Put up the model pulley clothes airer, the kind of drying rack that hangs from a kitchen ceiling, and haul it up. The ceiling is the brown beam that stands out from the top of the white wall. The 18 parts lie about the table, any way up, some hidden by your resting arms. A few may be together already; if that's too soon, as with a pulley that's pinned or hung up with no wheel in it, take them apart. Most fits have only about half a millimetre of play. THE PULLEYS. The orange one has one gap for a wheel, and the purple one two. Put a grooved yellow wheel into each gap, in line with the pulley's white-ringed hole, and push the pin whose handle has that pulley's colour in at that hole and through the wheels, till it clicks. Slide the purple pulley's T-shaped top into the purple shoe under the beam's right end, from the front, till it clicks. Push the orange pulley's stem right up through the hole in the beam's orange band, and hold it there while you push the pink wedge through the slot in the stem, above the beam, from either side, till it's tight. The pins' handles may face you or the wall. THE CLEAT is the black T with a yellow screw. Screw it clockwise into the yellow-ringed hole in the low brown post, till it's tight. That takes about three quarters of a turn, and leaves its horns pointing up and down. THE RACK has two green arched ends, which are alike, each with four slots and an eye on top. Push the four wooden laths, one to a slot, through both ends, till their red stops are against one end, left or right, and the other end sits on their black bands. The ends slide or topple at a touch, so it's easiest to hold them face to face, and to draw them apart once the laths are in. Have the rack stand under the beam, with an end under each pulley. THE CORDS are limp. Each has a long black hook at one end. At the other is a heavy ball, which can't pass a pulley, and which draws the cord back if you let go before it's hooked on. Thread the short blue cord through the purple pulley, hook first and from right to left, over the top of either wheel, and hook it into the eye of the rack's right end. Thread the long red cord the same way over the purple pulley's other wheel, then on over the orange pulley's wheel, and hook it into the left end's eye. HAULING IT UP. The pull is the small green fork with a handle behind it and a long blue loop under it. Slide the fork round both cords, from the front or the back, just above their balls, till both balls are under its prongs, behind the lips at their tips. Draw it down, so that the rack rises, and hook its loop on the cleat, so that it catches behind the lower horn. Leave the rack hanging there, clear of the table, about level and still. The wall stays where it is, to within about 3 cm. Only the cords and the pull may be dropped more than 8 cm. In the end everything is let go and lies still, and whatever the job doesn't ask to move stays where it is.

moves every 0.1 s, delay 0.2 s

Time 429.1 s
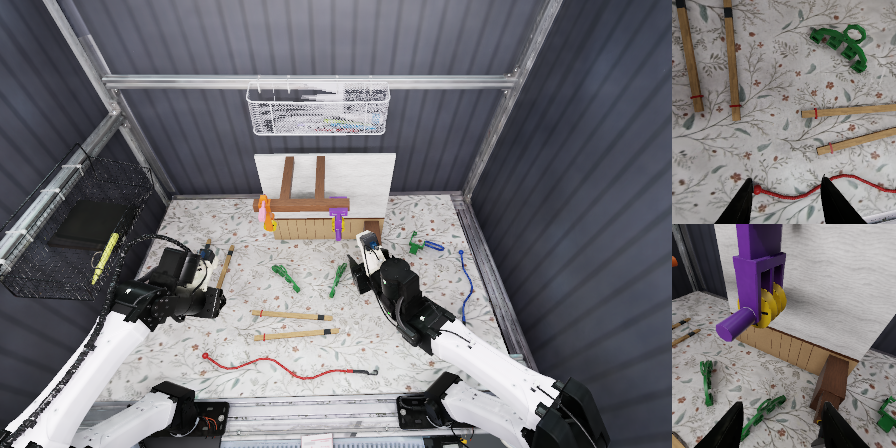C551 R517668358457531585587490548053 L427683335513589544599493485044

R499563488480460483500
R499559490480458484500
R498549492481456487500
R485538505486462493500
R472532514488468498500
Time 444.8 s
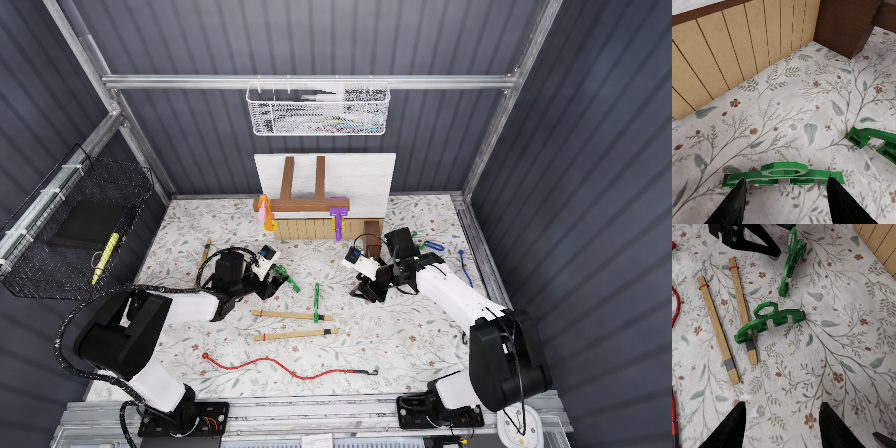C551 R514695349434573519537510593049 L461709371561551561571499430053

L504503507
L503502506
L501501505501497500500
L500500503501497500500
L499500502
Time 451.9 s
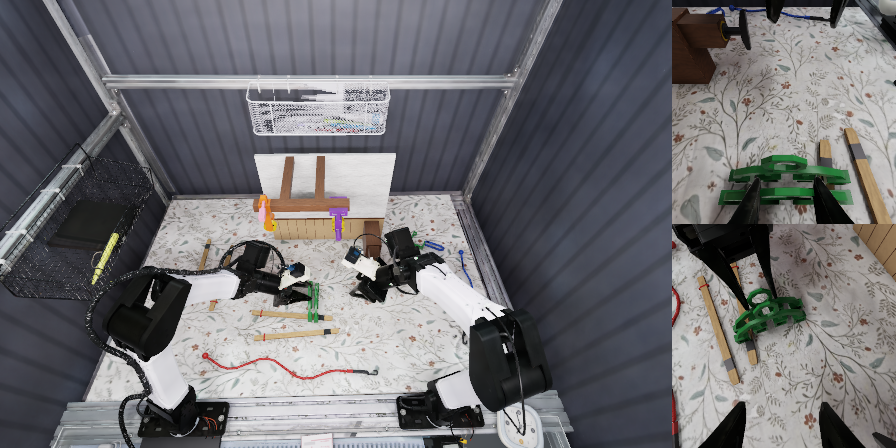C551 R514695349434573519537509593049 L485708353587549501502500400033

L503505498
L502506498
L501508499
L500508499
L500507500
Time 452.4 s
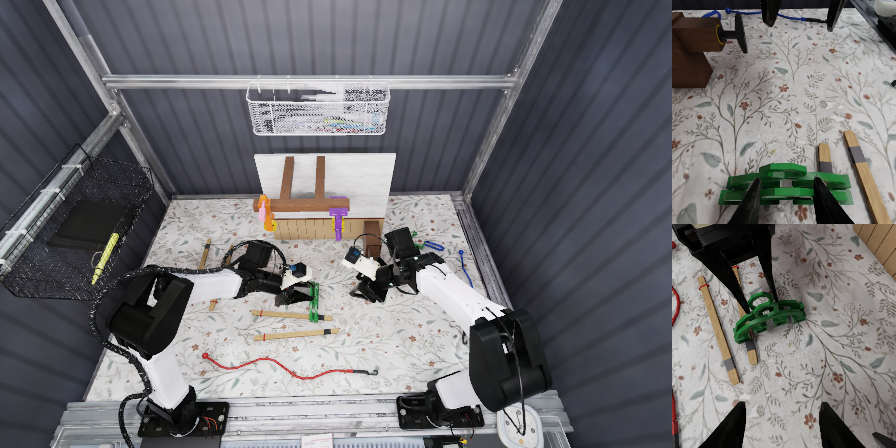C551 R514695349434573519537509593049 L486708353587549500500500400033

L499507500
L499507500
L499508500
L499507500
L499507500
L499507499499498503490
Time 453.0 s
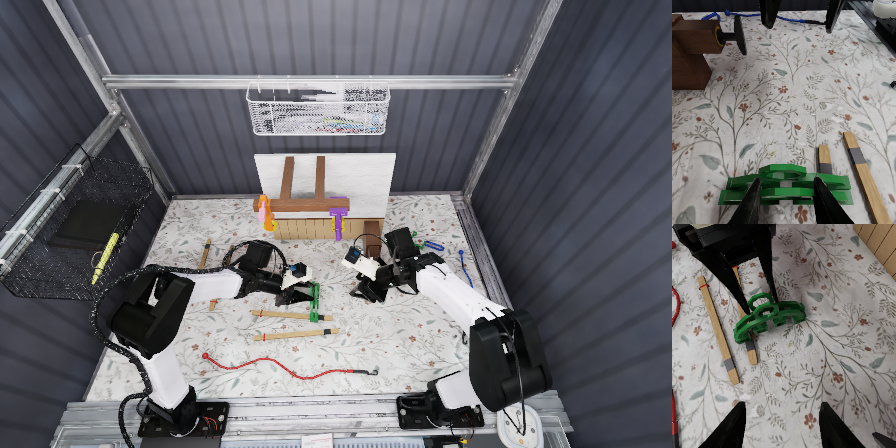C551 R514695349434573519537509593049 L486708353588548499499500400033

L499507499500498503490
L498507500500498503490
L497507500
L496507499
L496507499
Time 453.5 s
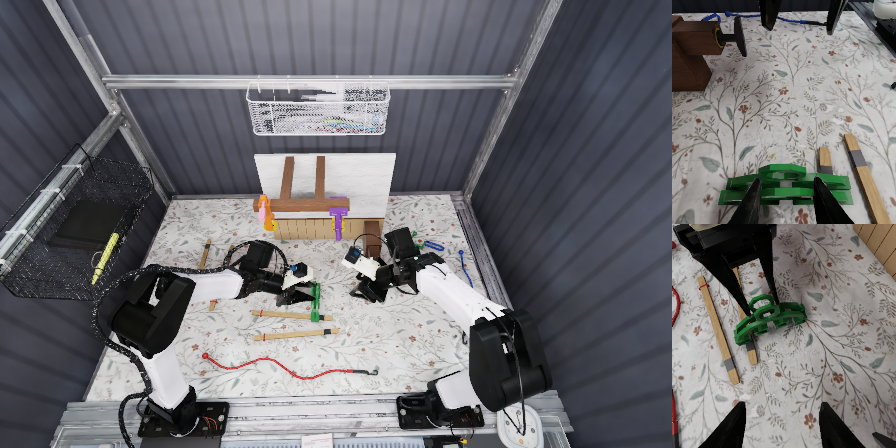C551 R514695349434573519537509593049 L487708353588548500500500400033

R502503492502495503500 L496504499
R504506485503491506500 L496502499
R496510480506483512500 L495499500
R488512479507477518500 L494496501
R468508495510474521500 L493496505
R453508512510473522500 L493496509
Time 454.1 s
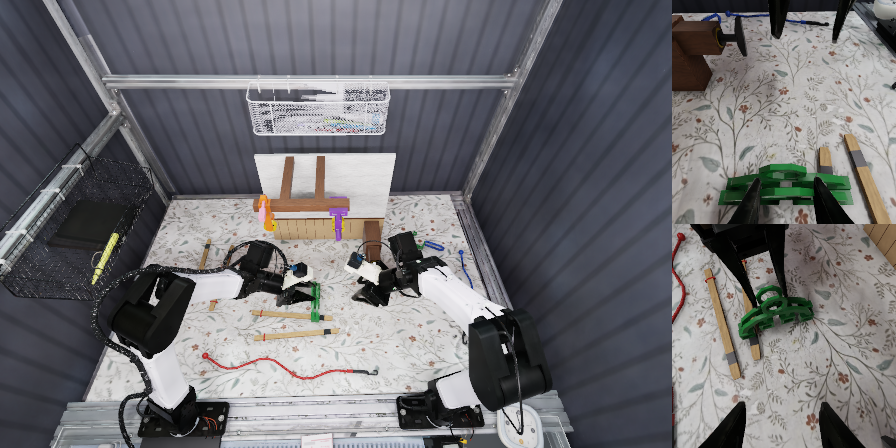C551 R515698347430569515529508595049 L487708353588548500500500400033

R450508515509479519500 L492495512
R451501514509485516500 L493495514500500501490
R462495506508491512500 L492494517
R470496503505495509500 L491494519
R481496501502498507500 L491495519
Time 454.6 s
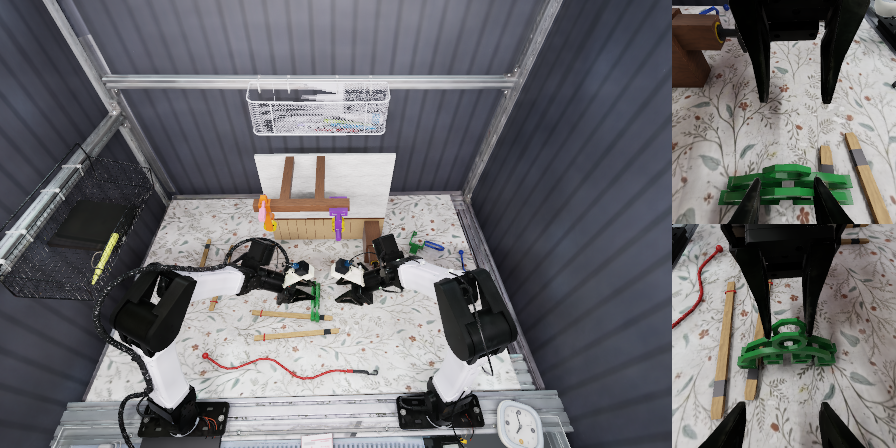C551 R501706351417556501504503600049 L487709354587550498499498400033

R489497499500499505500 L493497517
R494497498498499504500 L494498514
R496499495497499503500 L494499512503500499490
R497500494497498503500 L493499511504499500490
R497499494497498503500 L493500510505499500490
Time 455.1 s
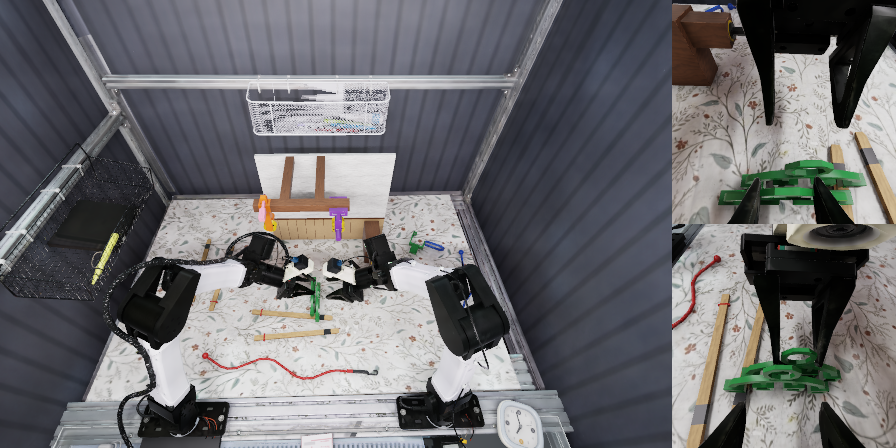C551 R496705353415552503502498600049 L486709358587549497499495400033

R498500494497498502500 L493500510505499501490
R499501494497499501500 L493500510505499501490
R499501496 L493500510505499501490
R500502497 L493500510505498501490
R501502498 L493500510505498501490
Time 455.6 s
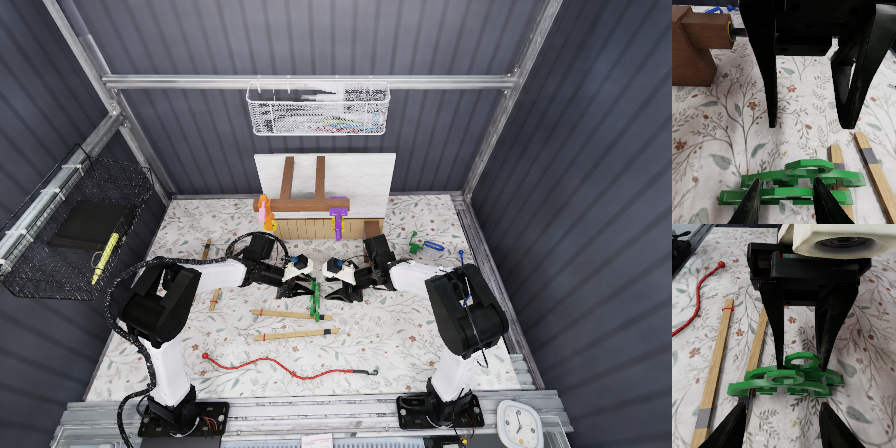C551 R495705352413550501500500600049 L486709358587549496498495400033

R501502498 L494500510504498501490
R501502498 L494500509504498501490
R501502498 L496500507503499501490
R501502498 L498500505
R501502499 L499501504
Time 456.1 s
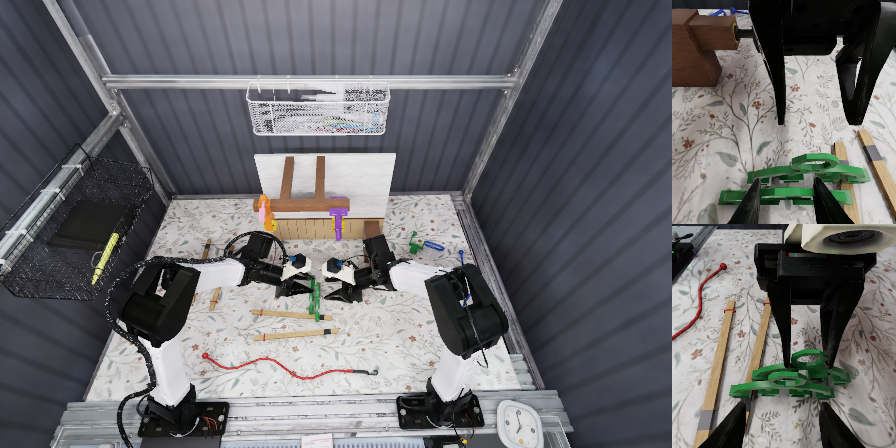C551 R495705352413550500500500600049 L485709359588548498499498400033

L499501502
L503496496
L503496496
L503496496
L503497496
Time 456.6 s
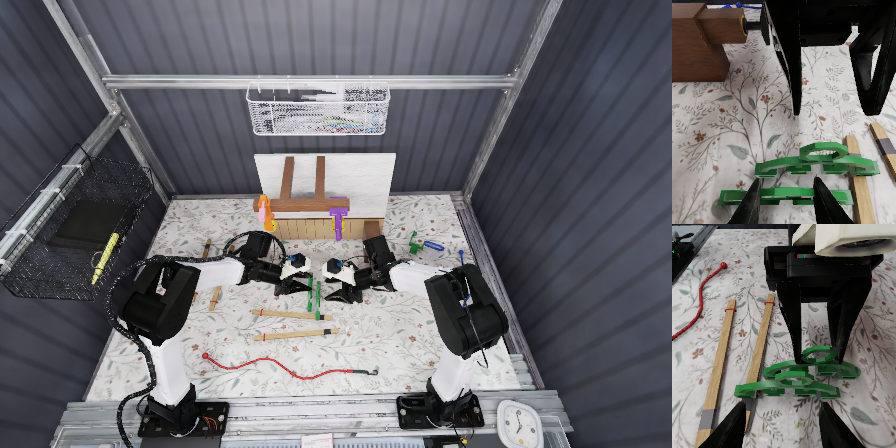C551 R495705352413550500500501600049 L484710361587550501500501400033

L503497496
L502497497
L501497497
L501497498
L501497498
L501497498
L501497498
L501497498
L501497498
L501496499
L501496499
L501496499
L501496499
L501496499
L501496499
L501497499
L501497500
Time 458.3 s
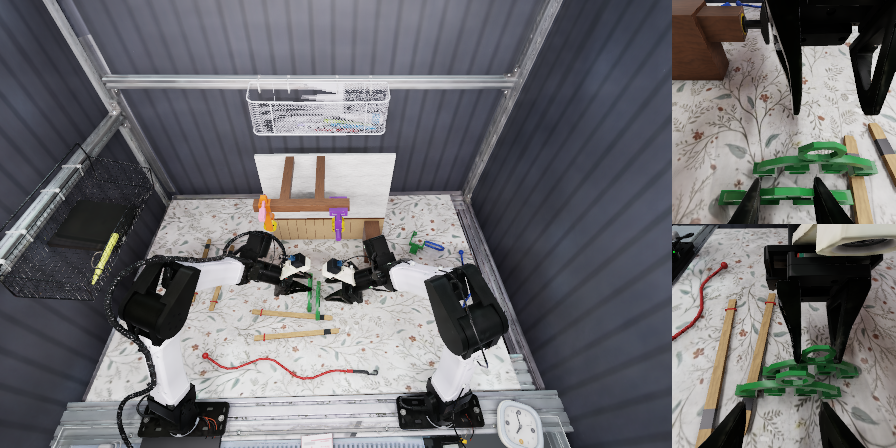C551 R495705352413550500500501600049 L484710361586550500501499400033

L501497500
L501497500
L501498500
L501498501
L501498501
L501498501
L501498501
L501498501
L501498501
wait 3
R498501506497500501500 L500500502
R496503512493500501500 L500501503
R496501512494500501500 L500501503
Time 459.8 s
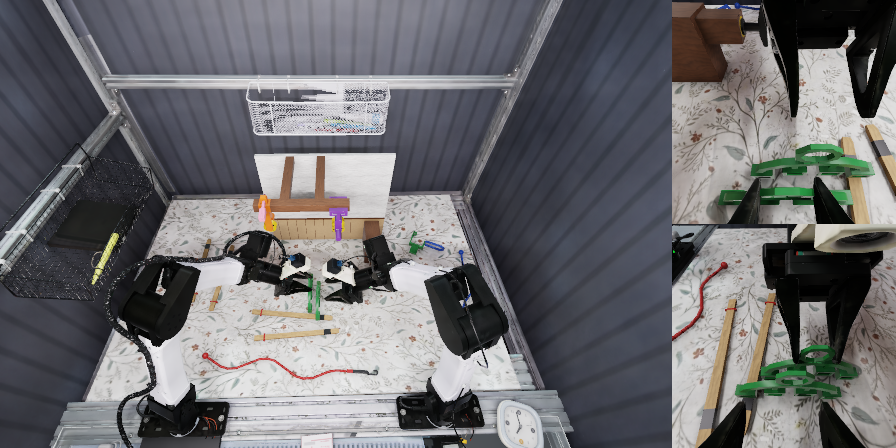C551 R495705352413550500500501600049 L484710361587550500500499400033

R492496508497500502500 L500503503
R490494501499499503500 L499505502
R489494501499499503500 L499506501
R488496502500499503500 L499506501
R487496503501499503500 L499506501
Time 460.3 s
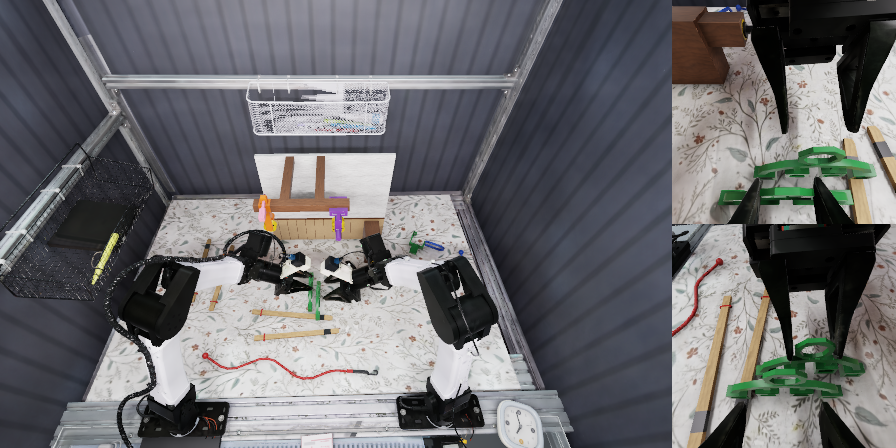C551 R493709353414552497501508600049 L484709361587549500500500400033

R488494505502500504500 L499506501
R488494505502500504500 L499506501
R489495506503500503500 L499506501
R491496505502500503500 L499506500
R493495505502500502500 L499506500
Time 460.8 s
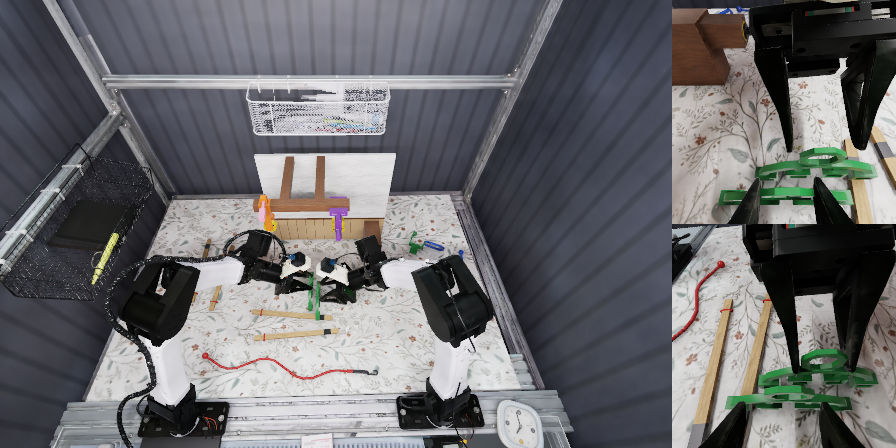C551 R490710353414551496500509600049 L484709361587549500500500400033

R495494505502501502500 L499506499
R495494505502500502500 L499506499
R495494505502500502500 L499505499
R496494504 L499503499
R496494504
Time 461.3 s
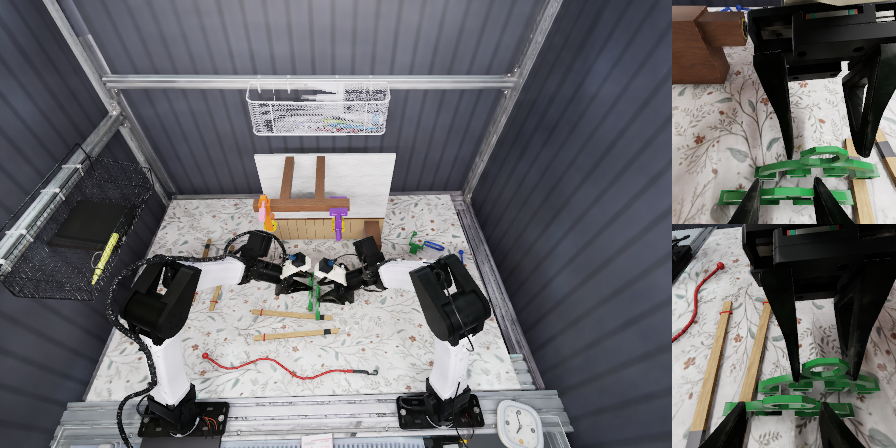C551 R489710353414550496500509600049 L484710361587549500500500400033

R497494504
R498495504
R499497502
hold
hold
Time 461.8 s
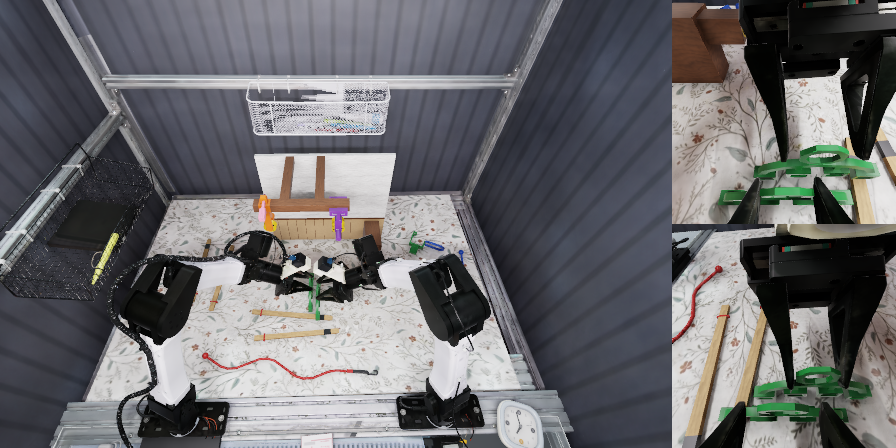C551 R488709354413549497500507600049 L484710361587549500500500400033

hold
R500500499500500500491 L500501499500500500517
R500500499500500500491 L500501499500500500517
R500500499500500500495 L500501500500500500515
hold
L499502499
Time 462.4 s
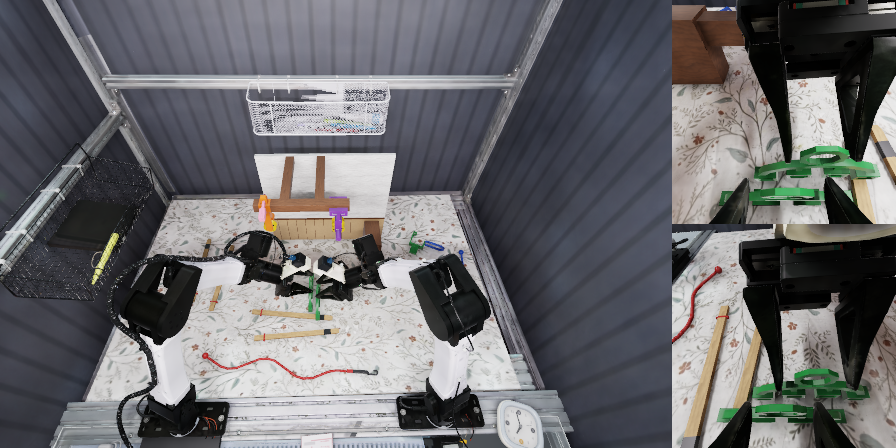C551 R488709354413549497500507600041 L485710362587549500500500400049

L499502499
R500500499500500500460
R500500499500500500460 L499501500
R501500499500500500467 L495499500
R501500499500500500467 L492497500
R501501499500500500467 L490495499
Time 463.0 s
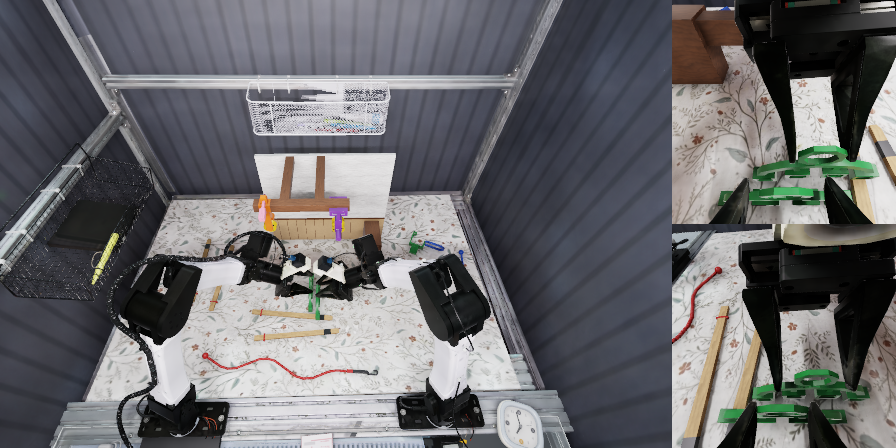C551 R488709354413549497500507600034 L485710361587549500499500400049

L488494499
L489492498
L489490497
L490487497
L492486498
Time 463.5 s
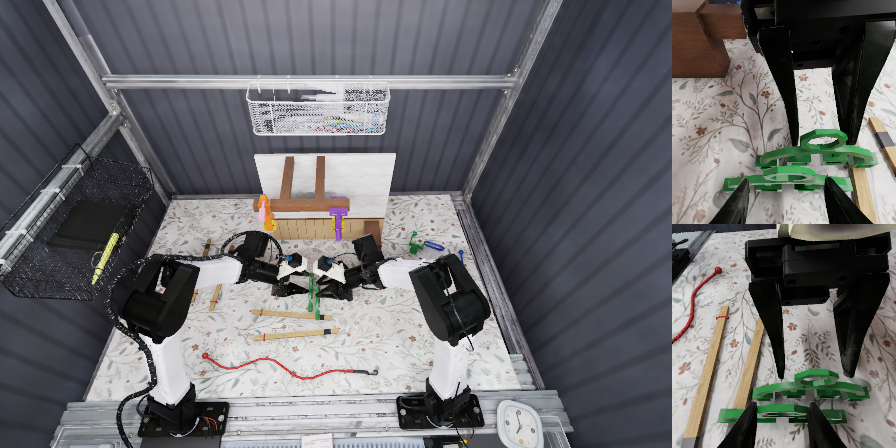C551 R488709354413549497500507600034 L482711362587550500500500400049

L495485498
L497485499
L498486499
L498486500
L498486500
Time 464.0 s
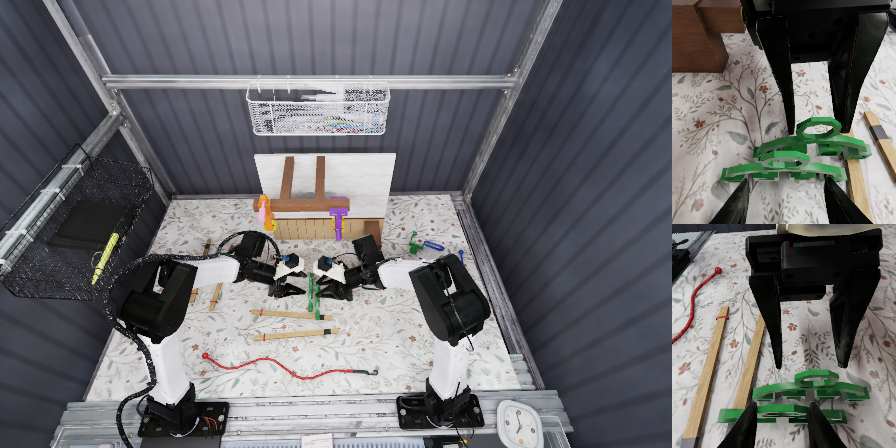C551 R488709354413549497500506600034 L480711361587550499499498400049

L499487500
L499492500
L500497501
hold
hold
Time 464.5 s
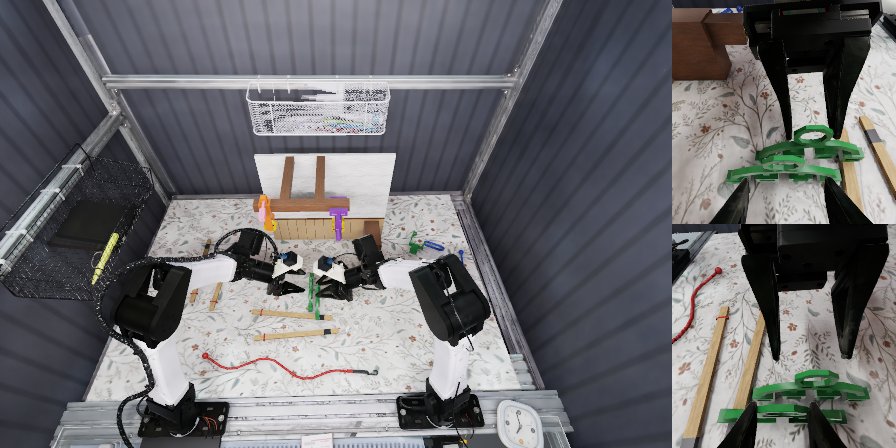C551 R488709354413549497500506600034 L479707361587549499499500400049

hold
L501500502
hold
hold
hold
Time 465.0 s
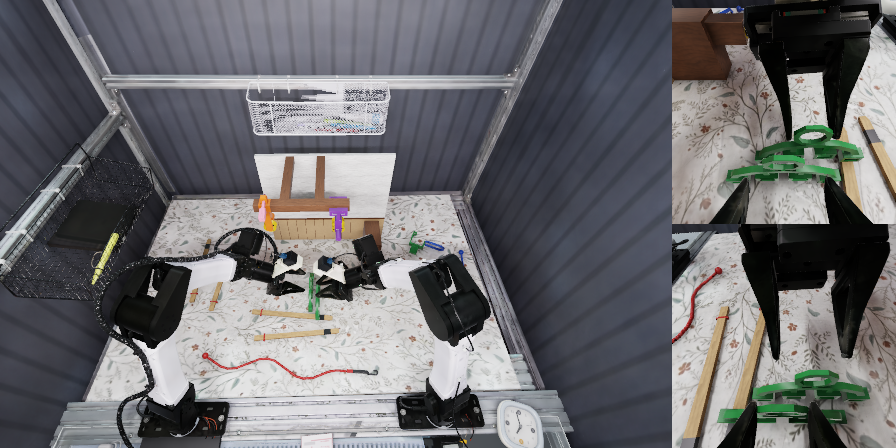C551 R488709354413549497500506600034 L479707361587549499499500400049

R500498499
R500496499
R500494500
R500491500
R499492505501500500490
R499492510503501500490
R498492515505501501490
R496492518506501501490
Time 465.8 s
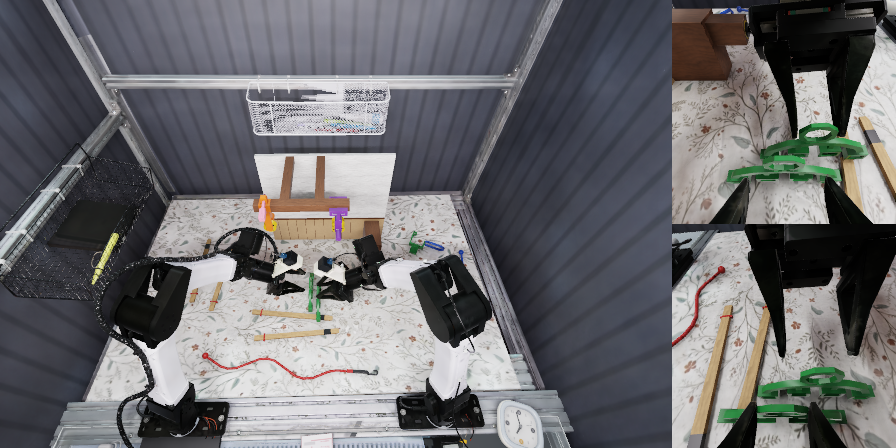C551 R489709353413549496499508600034 L479707361587549499499500400049

R495492521507501501490
R495492523509501501490
R495493522508501501490
R495496521506501501490
R494498521505501501490
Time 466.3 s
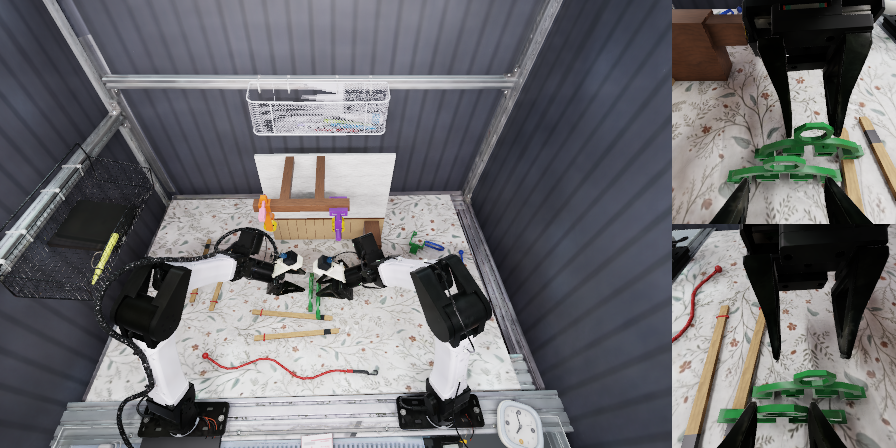C551 R488708355413550497500505600034 L479707361587549499499500400049

R494499520505500502490
R494500518505500502490
R494500516505500502490
R494501515505500502490
R494500515505500501490
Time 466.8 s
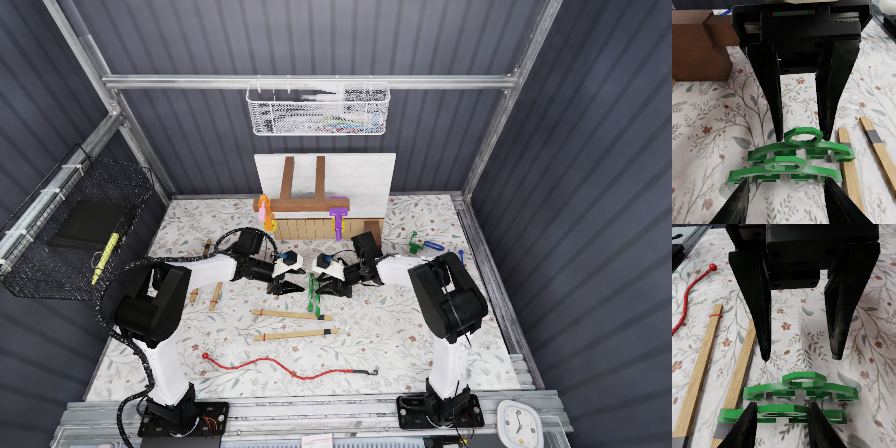C551 R488709357413550497500505600034 L479707361587549500499500400049

R494500514505501501490
R494500514505501501490
R495500514505501501490
R495500515506501501490
R495500514506501501490
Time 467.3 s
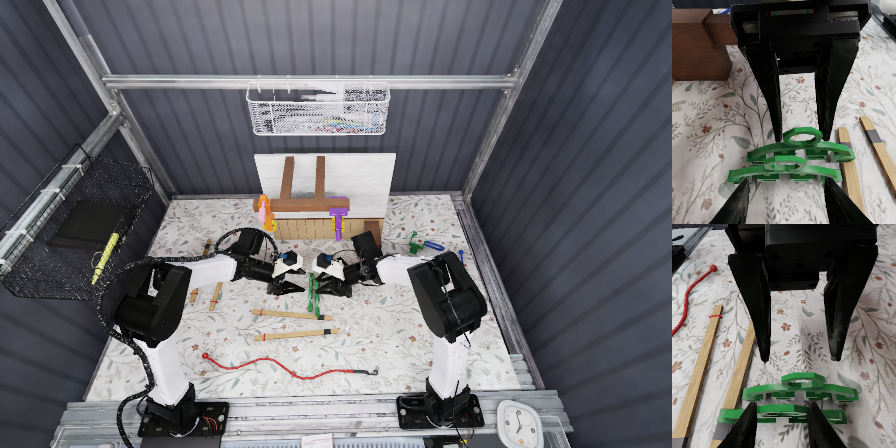C551 R488709357413550497499505600034 L479707361587549499499500400049

R497500511505501500490
R499501508504501500490
R500500503
R499496499
R499497498
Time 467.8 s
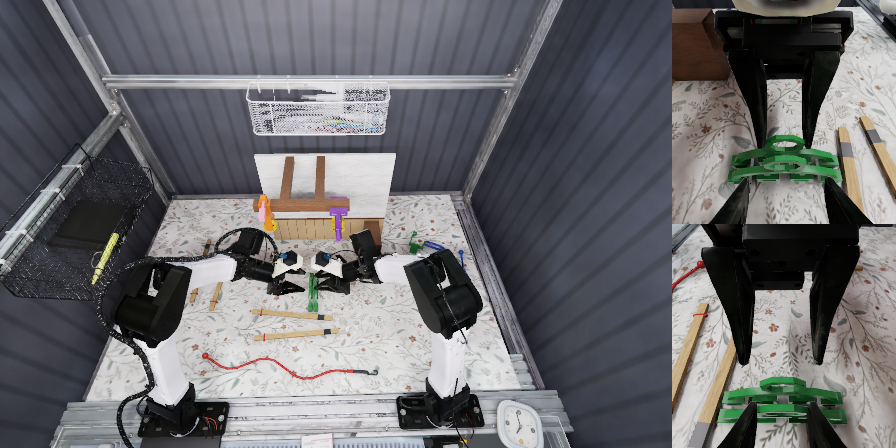C551 R487710361413549500500500600034 L479707361587549499499500400049

R499497499
R500497499
R500497499
R499497499
R499497498
R499497499
R500497499
R500498499
R500498498
R500498498
R500498498
R500498498
R500498498
R499498498
R499498499
R500498499
R499499499
R497500499
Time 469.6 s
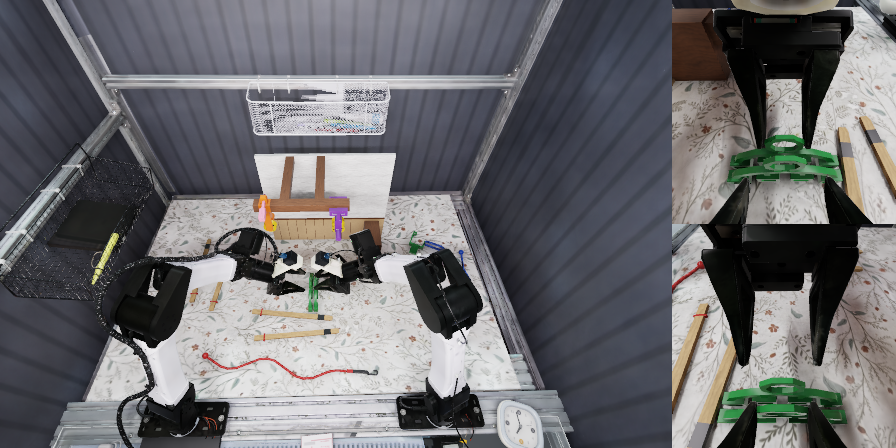C551 R487709361413549500500500600034 L479707361587549499499500400049

R497501499
R498501500
R498502501
R498503501
R498504501
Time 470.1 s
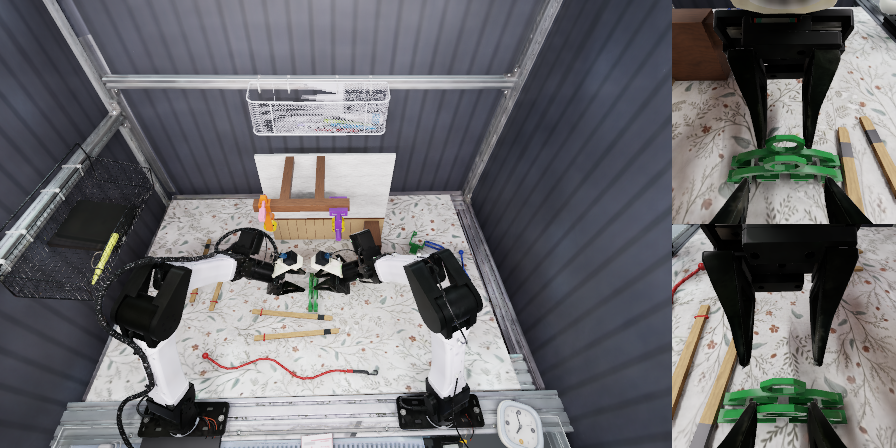C551 R487709361413549500501501600034 L479707361587549499499500400049

R498504501
R498504501
R498505501
R498505501
R498505500
R499506499
R500506498
R501506498
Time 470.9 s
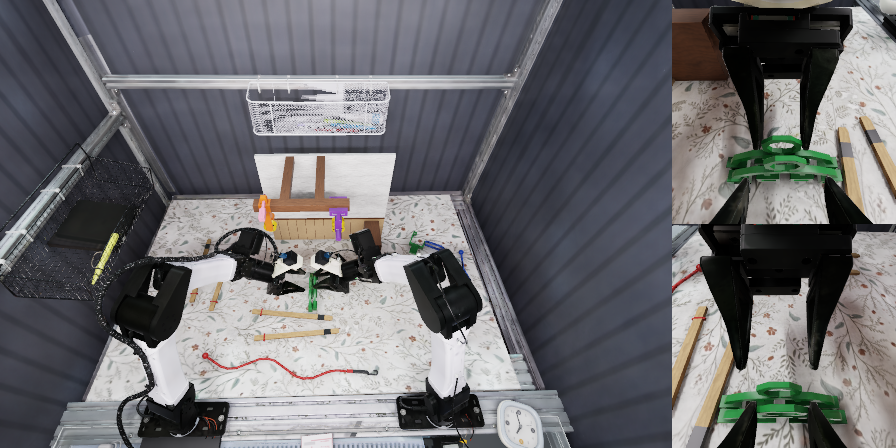C551 R486709361412548501500499600034 L479707361587549499499500400049

R501505498
R501504498
R501503498
R501503498
R501503498
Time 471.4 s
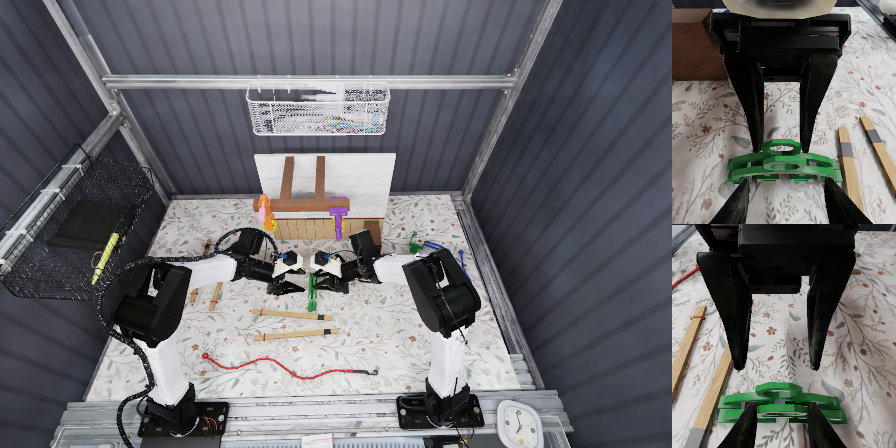C551 R486710361412548501501499600034 L479707361587549499499500400049

R501503498
R501503498
R501503499
R501503499
R501503499
R501503499
R501503499
R501503499
R501503499
R501503499
R501503499
R501502499
R501503499
R501502499
R501502499
R501503499
R501504499
R501504499
R501504499
R501504499
R501504499
R501504499
R501504499
R501504499
R501504499
R501504499
R501504499
R501504499 L488494500
R501504499 L477488499
R501504499 L467484491500500500485
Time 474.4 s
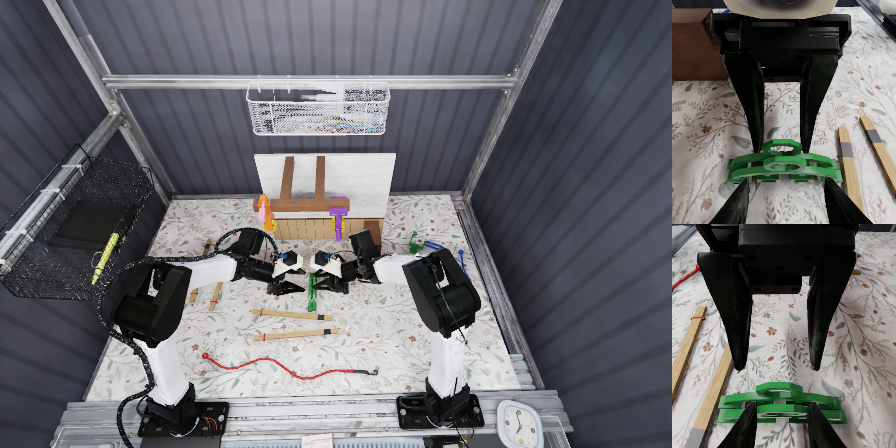C551 R486710361412548501500499600034 L479707361587549499499500400049

R501504499 L463478482501501499485
R501504499 L468474473501502498492
R501504499 L468482467501504501500
R501504499 L466493464499504505500
R501504499 L464502464499504507500
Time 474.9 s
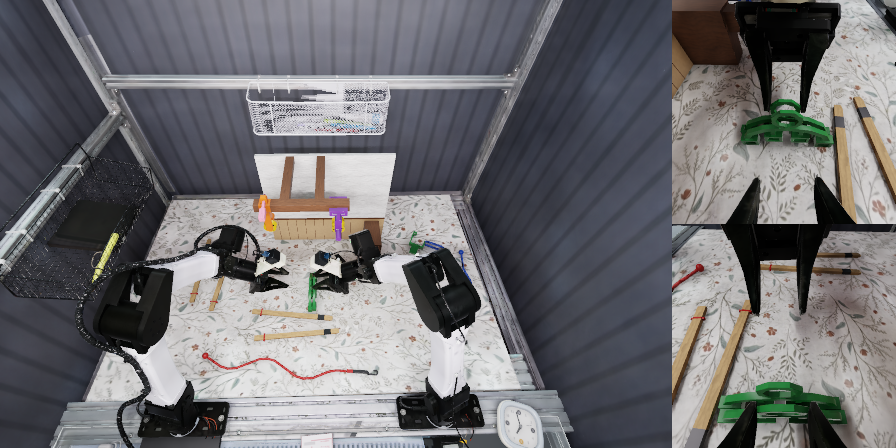C551 R486710361412548501500499600034 L466704360586552503503501400034

R501504499 L460505466498505511500
R501504499 L457506469498506514500
R501504499 L458505472498507515500
R501504499 L458508476499508516500
R501504499 L460511478499508517500
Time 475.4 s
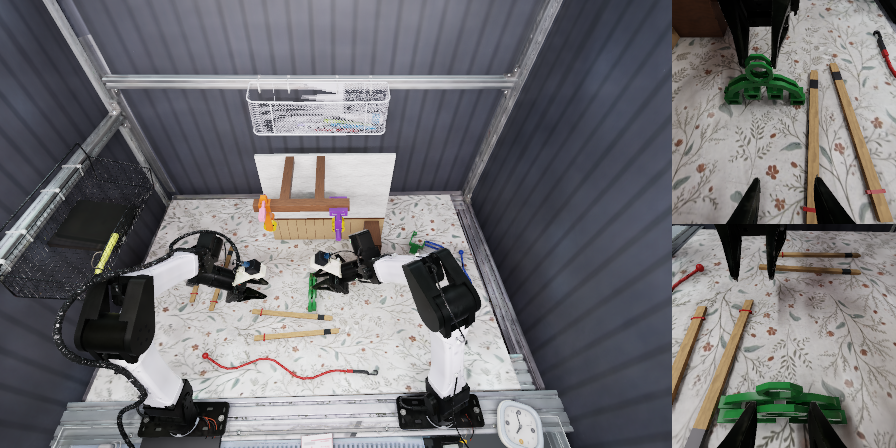C551 R486710361412548501500499600034 L449706352579562501500501400034

R501504499 L462513480498508517500
R501504499 L471511482498507513500
R501504499 L485514484497506509500
R501504499 L496518484496504506500
R501504499 L501520485495503504500
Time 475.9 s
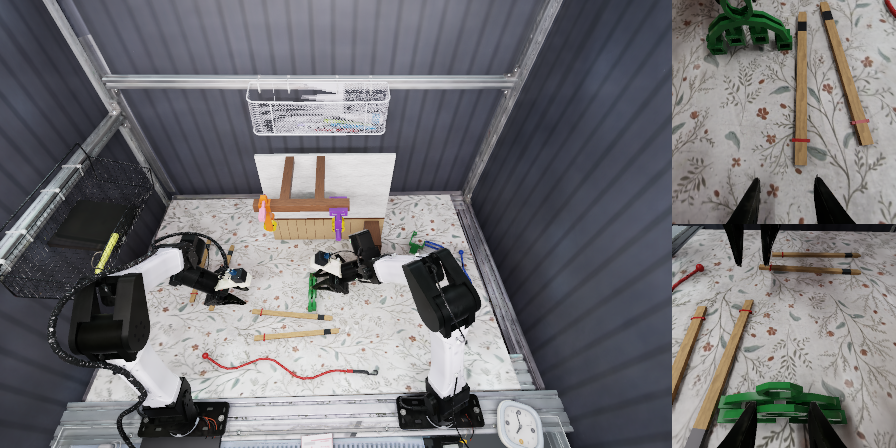C551 R486710361412548501500499600034 L437709350567574499495504400034

R501504499 L502520485495502503500
R501504499 L503516487495502502500
R501504499 L504513489496501501500
R501504499 L505512489496501501500
R501504499 L506512488495501501500
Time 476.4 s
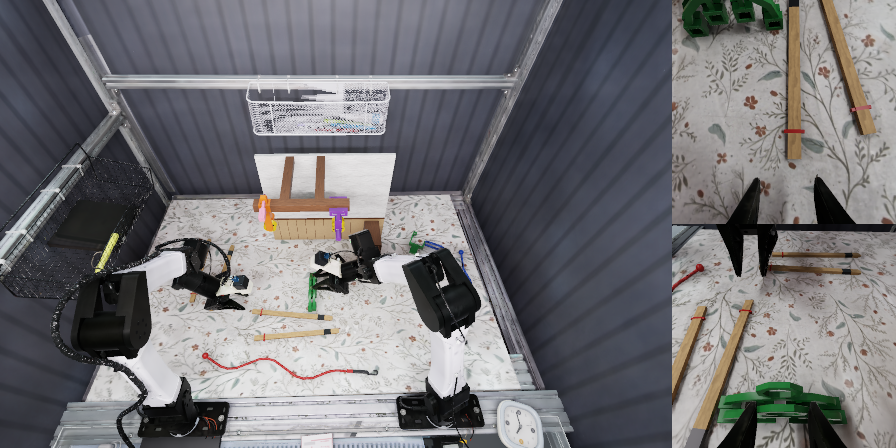C551 R486710361412548501500499600034 L437714349564577497492503400034

R501504499 L506512488495500500500
R501504499 L505512489494500500500
R501504499 L504510489494499500500
R501504499 L503507489494499500500
R501504499 L502504488495500500500
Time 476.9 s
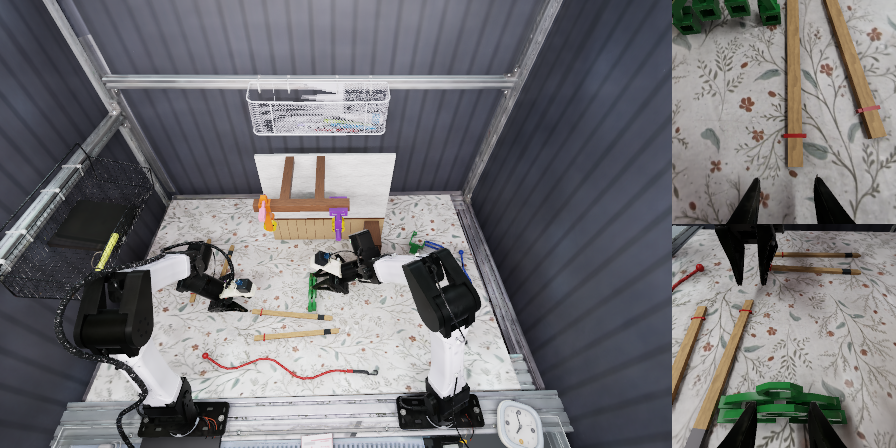C551 R486710361412548501500499600034 L438718349564577497491504401034

R501504499 L502503488494500500500
R501504499 L502503487494500500500
R501504499 L502503487494500500500
R501504499 L501503488495500500500
R501504499 L501502491496500500500
R501504499 L500501495
